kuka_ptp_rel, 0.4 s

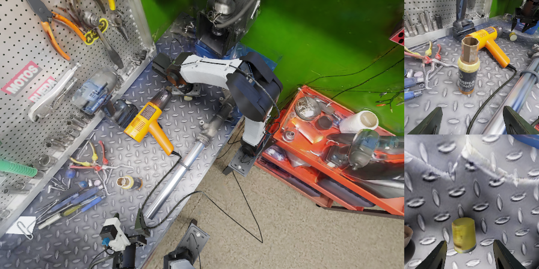R joints -1 101 68 -51 17 56, 334 -287 57, 10 -30 -95, -85 -51 7, 56. L joints 36 60 27 -44 67 69, 220 198 125, 61 -69 -39, -71 -69 11, 72. Camera 66 19 804, 15 -23 -96, -83 -56 0

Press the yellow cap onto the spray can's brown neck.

R: PTP_REL {A1 -8.24, A2 13.06, A3 19.84, A4 -20.99, A5 -16.55, A6 -8.25}
R: GRIP(56.1)
L: PTP_REL {A1 -0.38, A2 -0.05, A3 -0.35, A4 0.98, A5 -0.06, A6 -0.60}
L: GRIP(72.5)
